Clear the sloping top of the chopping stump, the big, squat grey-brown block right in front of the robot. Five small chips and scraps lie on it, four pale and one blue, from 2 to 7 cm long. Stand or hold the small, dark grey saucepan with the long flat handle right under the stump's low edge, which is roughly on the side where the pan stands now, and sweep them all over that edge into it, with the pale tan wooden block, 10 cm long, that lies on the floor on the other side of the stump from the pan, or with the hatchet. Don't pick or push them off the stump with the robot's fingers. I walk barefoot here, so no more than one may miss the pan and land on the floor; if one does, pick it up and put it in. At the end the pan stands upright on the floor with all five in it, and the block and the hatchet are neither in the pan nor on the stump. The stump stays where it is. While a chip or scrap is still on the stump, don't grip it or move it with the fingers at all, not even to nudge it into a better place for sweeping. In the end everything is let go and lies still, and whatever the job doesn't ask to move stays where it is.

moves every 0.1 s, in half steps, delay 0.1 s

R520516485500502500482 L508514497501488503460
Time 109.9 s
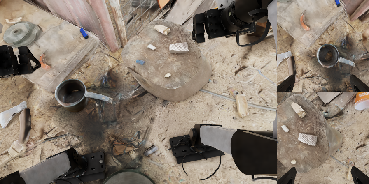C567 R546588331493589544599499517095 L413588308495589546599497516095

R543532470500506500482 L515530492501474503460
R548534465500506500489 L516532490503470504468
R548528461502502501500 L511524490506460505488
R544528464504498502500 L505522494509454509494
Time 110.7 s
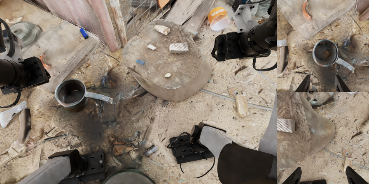C567 R563600320498591541600499505077 L421600305482589541592501540044

R539530465504496502500 L501524494510452507500
R539532465504494502500 L500526491511448510500
R535530468504496502500 L498524490509452509500
R536532466504494502500 L501526489509452509500
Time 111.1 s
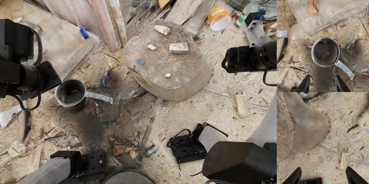C567 R571605314500591541600500501077 L424605304474589538584502554044

R538534467506494501500 L499528488511448510500
R534532470506494501500 L499528488508454511500
R534534470504494500500 L501532489506452510500
R537536469504494500500 L500534487506450512500
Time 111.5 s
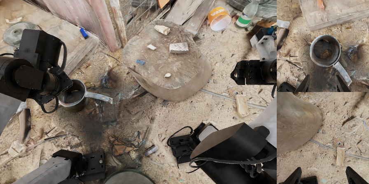C567 R580612307501591541600500498077 L428611303465587534571502570044

R534536472504496502500 L499532484504454511500
R532544471503496504500 L499536479501454512500
R530552470503494504500 L496536476503450512500
R525548472505496504500 L492532476500456513500
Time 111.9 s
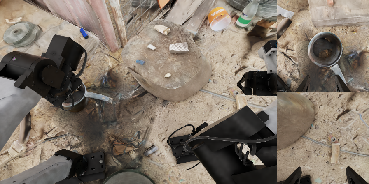C567 R586618302503592540600499494077 L430616303458586529558501581044

R523552471505496504500 L490534475500456513500
R523556471505496503500 L483534476500454513500
R518552476505496503500 L483532476499458515500
R517558475504498502500 L478536476498458514500
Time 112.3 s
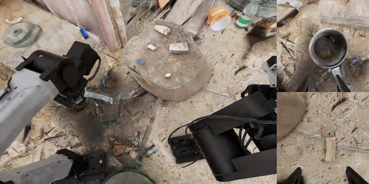C567 R592627295504592540600500491077 L431622302452585520541501591044

R518560473504498500500 L474536476499456515500
R514554476 L471532477498462514500
R515562478505500503500 L468534480498460514500
R517566484505500503500 L464536483499458515500
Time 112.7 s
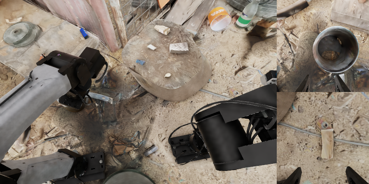C567 R596637289505592538599499489077 L430629300447584509521502598044

R511560487505500503500 L465532485499464515500
R508556502506498501500 L461538484498470514500
R506546514507496499500 L459536484498476513500
R502542519506496501500 L456536485498478513500
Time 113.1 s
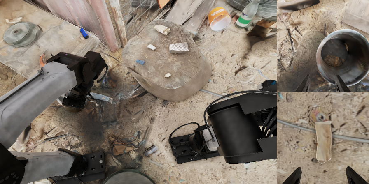C567 R598647287506592538599499487077 L426636299444583500504502600044

R499536521505498503500 L461532488497486510500
R496530522505498503500 L465524490497490510500
R492524521505498504500 L468518489496494509500
R490522515505500504500 L472514489495496511500
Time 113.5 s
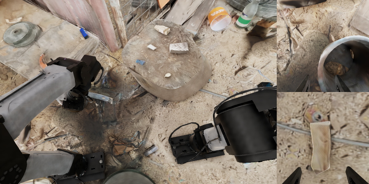C567 R600652289507592539599497489077 L423641299444583498496500600044

R489520514504500506500 L473514487493498510500
R487520514505500509500 L473514487491500509500
R487520514505500509500 L471512486491500509500
R485520513503500508500 L474512485490500511500
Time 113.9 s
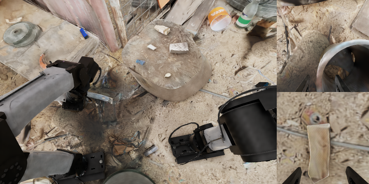C567 R601655290508592539599497488077 L421644299444583498494499600044

R481514511503500508500 L478508485489502510500
R482508509503500508500 L481502484489502510500
R484506506502500510500 L481498484489502510500
R482506505502500510500 L482496482489502510500
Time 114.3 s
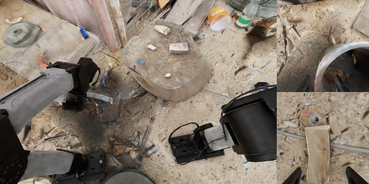C567 R601656291508591540599496488077 L420645300444583497494499600044

R480506506502500510500 L482496482489502510500
R480506504502500510500 L482496482489502510500
R480506504502500510500 L486498482489502508500
R483504503503500508500 L490498484490502506500
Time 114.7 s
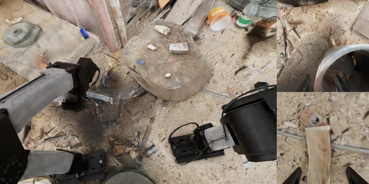C567 R600656291507592540599497488077 L419645299442581497494500600044

R486502502503500508500 L494498486494502504500
R490502502 L497498492
R495500502 L500498496
hold
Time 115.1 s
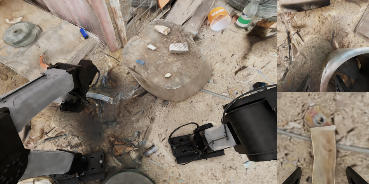C567 R598657291504591541599501488077 L418645297440580494495503600044

hold
hold
hold
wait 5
R503498499499500497460 L501498503501498498460
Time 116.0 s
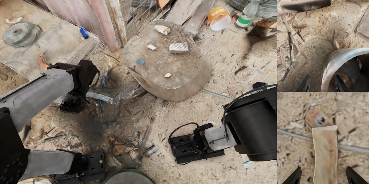C567 R598657291504591541599502488077 L418645297440580494495504600044

R503498499499500497460 L501498503501498498460
R503498499499500497460 L501498503501500498477
R500500500498500499463 L504500497498500499489
R500500500498500499464 L504500497498500499489
